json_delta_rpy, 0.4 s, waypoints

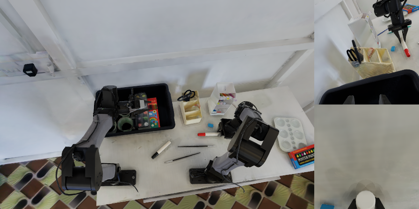R 210 -317 17, 2 24 -97, -100 0 -2, 17. L 287 57 214, 17 -96 -21, -92 -8 -39, 29. Camera -89 15 900, 49 0 -87, -2 -100 -2

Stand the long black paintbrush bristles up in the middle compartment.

{"right": {"position": {"x": -4.7, "y": 3.3, "z": 0.3}, "rotation": {"roll": 0.7, "pitch": 1.3, "yaw": 0.0}, "grip": 0.35}, "left": {"position": {"x": -0.2, "y": -0.2, "z": 0.2}, "rotation": {"roll": 0.0, "pitch": 0.1, "yaw": 0.0}}}
